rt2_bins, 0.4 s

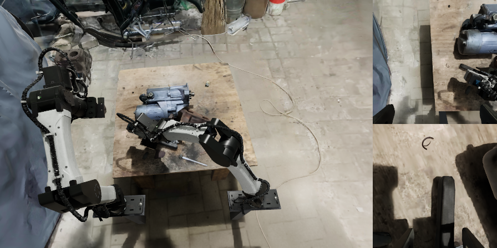R 290 166 38, 33 36 -87, 91 -35 20, 53. L 273 327 307, 48 1 -88, 2 -100 -1, 94. Camera -173 -9 931, 51 -1 -86, -4 -100 -2

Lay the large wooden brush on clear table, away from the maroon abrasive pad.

0 128 129 119 128 128 128 128 128 128 128 128 128 128 0
